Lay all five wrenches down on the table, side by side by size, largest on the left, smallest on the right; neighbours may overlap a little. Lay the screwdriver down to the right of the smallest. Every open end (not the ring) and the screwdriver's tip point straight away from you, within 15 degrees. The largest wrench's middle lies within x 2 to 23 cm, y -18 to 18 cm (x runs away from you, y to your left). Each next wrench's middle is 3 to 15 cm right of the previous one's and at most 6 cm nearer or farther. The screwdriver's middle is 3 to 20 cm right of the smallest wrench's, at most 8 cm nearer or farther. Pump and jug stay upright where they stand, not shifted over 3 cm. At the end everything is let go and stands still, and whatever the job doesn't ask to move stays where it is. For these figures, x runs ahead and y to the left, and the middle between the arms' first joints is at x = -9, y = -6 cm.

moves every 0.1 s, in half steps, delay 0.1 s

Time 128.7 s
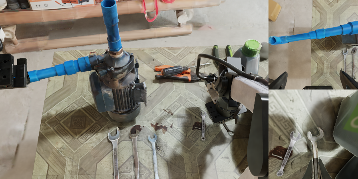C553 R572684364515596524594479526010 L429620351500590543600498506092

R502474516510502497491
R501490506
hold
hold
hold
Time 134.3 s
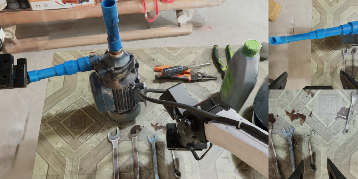C553 R537675340502597524600499494041 L429620351500590543600498506092

R549476564488506498500
R549474564490504499500
R549474564490502501495
R549474564490502501495
R551478563490502501495
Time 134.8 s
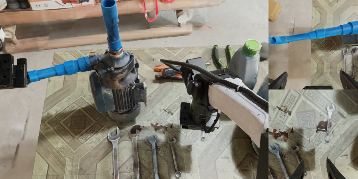C553 R549674352507599513599495484036 L429620351500590543600498506092

R549480562492502503500
R535484546
R528484542
R526484539500496502500
R526484541
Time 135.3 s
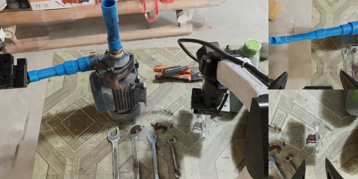C553 R557673360506600508598496481034 L429620351500590543600498506092

R517496524
R510502511500494500500
R505506505
R504512501498496500500
R506516497
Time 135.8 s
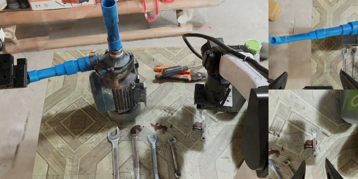C553 R558674363506600508598495482034 L429620351500590543600498506092

R505520493494498501500
R505520491494498501500
R505514493
R505510495
R506506497
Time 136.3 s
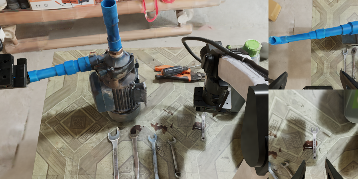C553 R558676362506600506598495483034 L429620351500590543600498506092

R506504497
R506504497
R506504497
R504504497
hold
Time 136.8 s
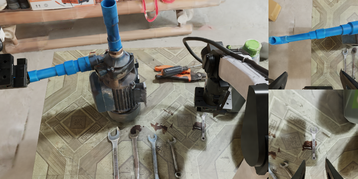C553 R559677362506600505598495483034 L429620351500590543600498506092

hold
hold
hold
R498526498
R495552497
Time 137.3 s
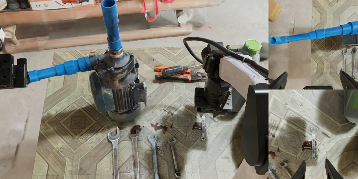C553 R559678362505600506599496483034 L429620351500590543600498506092

R495570491
R495572491496502501500
R495558493
R495544497
R496522499
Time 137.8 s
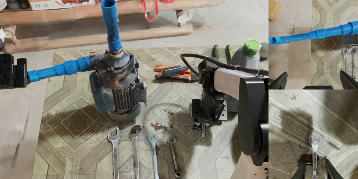C553 R559691361505600505599496484034 L429620351500590543600498506092

R498516498
R497516496
R497516494
R497516494498502498466
R497516494498502498466
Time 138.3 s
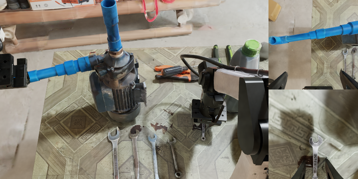C553 R557691362503600507599499484010 L429620351500590543600498506092

R503514490495504495490
R507514489495504495492
R507514489495504495493
R507514489495504495493
R505478503501502496492
R501442518509502495493
R497426506507502495492
R492414503510502497492
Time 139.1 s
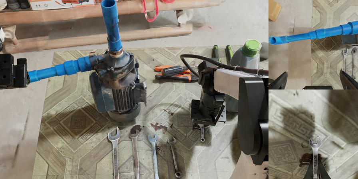C553 R558690359503600502599497483008 L429620351500590543600498506092

R493424511512502496492
R496442515512504496493
R498458512510504497493
R498462514510504497493
R497462521514502496493
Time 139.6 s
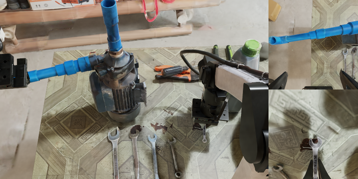C553 R557685356504600498598496482008 L429620351500590543600498506092

R497462523514502498493
R497462525514502498493
R497462525514502498493
R497462525514502498493
R499468520514500498493
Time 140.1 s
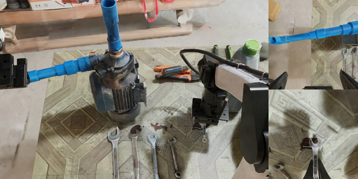C553 R557683357504600501598496482008 L429620351500590543600498506092

R500480512508500499493
R501492506
hold
hold
hold
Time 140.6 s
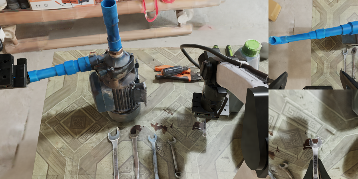C553 R557680359505600505598496481008 L429620351500590543600498506092

hold
R492510471496496499493
R486516441492492499493
R484520432490492501493
R483518424492490501493
R479516422494486503493
R474514415497482505493
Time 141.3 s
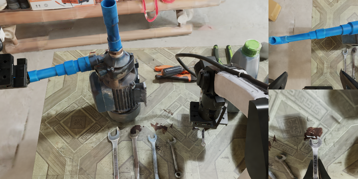C553 R553681349505600503599495488008 L429620351500590543600498506092

R472514417497482506493
R470526419495480509493
R472536427495480509493
R478534445493484507493
R485538462493488507493
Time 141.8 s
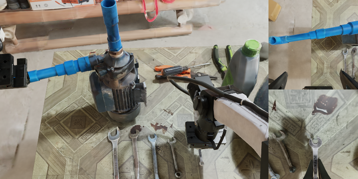C553 R549683336503600505600497499008 L429620351500590543600498506092

R488542471493492505493
R492544471493492505493
R492542471490492503493
R494538471490494503493
R494532473490494503493
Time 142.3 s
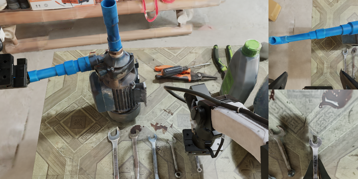C553 R547687335502600506600498502008 L429620351500590543600498506092

R495528480492496503493
R492524489497496505493
R493522493497496505493
R494522489495496505493
R496522484493496505493
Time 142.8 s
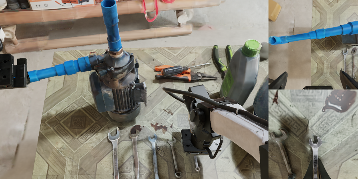C553 R547688337501600509600499502008 L429620351500590543600498506092

R497522480492496503493
R497522480492496503493
R497522478490496503493
R499522478490496503532
R499518482492496503532
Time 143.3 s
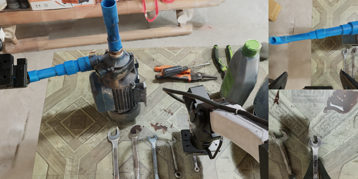C553 R546689336500600508600500503013 L429620351500590543600498506092

R499510490496498501520
R499504496
hold
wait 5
R496468515506500503500
R494434529515500504500
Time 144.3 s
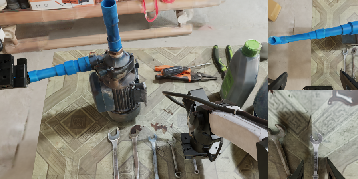C553 R546691334500600505600500504038 L429620351500590543600498506092

R494400541517506504500
R496376555519512505500
R499402565509524505500
R502432574501536504500
R502456585496544503500
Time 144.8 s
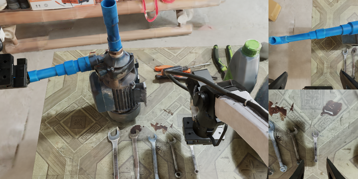C553 R546674342499600507600501497038 L429620351500590543600498506092

R500466587496546503500
R499468591501548504500
R501470591503550504500
R501472591501550504505
R501472591501548504505
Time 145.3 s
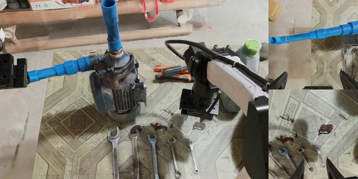C553 R546671357500600502596501473040 L429620351500590543600498506092

R499474591501548504500
R499474591503548504500
R499476591503548504500
R501476591503548504500
R503476591503550504500
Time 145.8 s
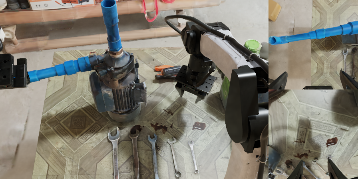C553 R545669376499600500584501446043 L429620351500590543600498506092

R503478591505550503500
R498480589506548503500
R494482588507548505500
R494484588507548505500
R494486588507548505500
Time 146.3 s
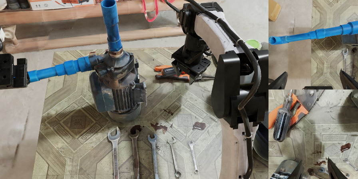C553 R543667393497600502567504426043 L429620351500590543600498506092

R496490587511550505500
R498492583513548504500
R500492557508538503500
R501492548511534505500
R502494544511530505500
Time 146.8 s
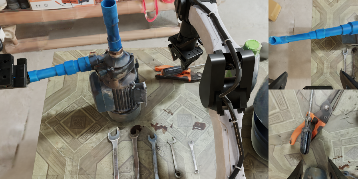C553 R541667407495600508547509412043 L429620351500590543600498506092

R502492544513526504500
R504504532506520503500
R506512517502514502500
R506514513502512500500
R507516509502510500500
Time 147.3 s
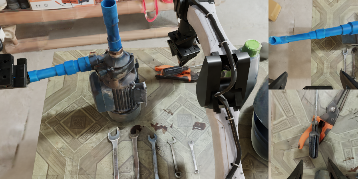C553 R541668412495599513539514409043 L429620351500590543600498506092

R508522501498508498500
R510520497496508499500
R508510501498506498500
R508506501500506498500
R508504503
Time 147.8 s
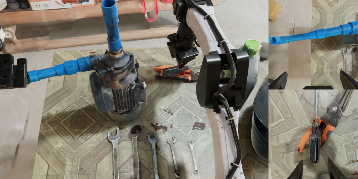C553 R541672413495599512537513408043 L429620351500590543600498506092

R508504501
R508500501
R508500501
R508500501
R508500501
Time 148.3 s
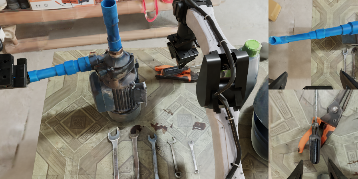C553 R541672413495599512536513408043 L429620351500590543600498506092

R508500501
R508500501
R506500501
hold
hold
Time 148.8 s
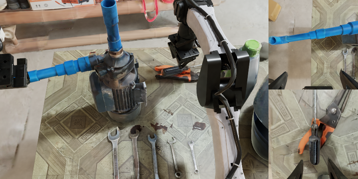C553 R541672413496599512535513407043 L429620351500590543600498506092

hold
hold
R492510501502500502500
R484522504504500501500
R486534500
R490524497
